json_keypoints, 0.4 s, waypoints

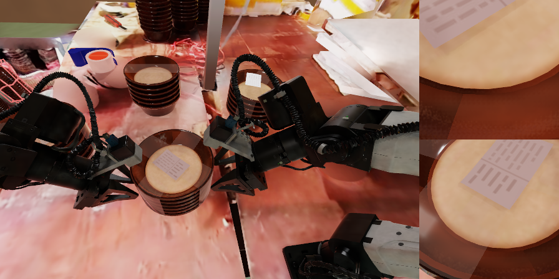R 168 -78 119, 6 77 -64, 98 -16 -11, 59. L 175 100 80, -3 -72 -69, -99 -8 12, 33. Camera -15 -14 465, 62 -14 -78, -13 -99 7
{"right": {"points": [161.4, -169.7, 195.0, 129.8, -71.0, 122.9, 207.1, -84.0, 114.3]}, "left": {"points": [177.7, 186.6, 162.2, 148.2, 97.5, 82.8, 201.0, 101.8, 76.3]}}

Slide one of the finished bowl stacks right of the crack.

{"right": {"points": [172.3, -203.5, 212.0, 139.6, -104.0, 141.5, 217.4, -111.7, 138.1]}, "left": {"points": [199.7, 128.7, 177.3, 173.2, 31.9, 106.5, 225.3, 33.1, 104.6]}}
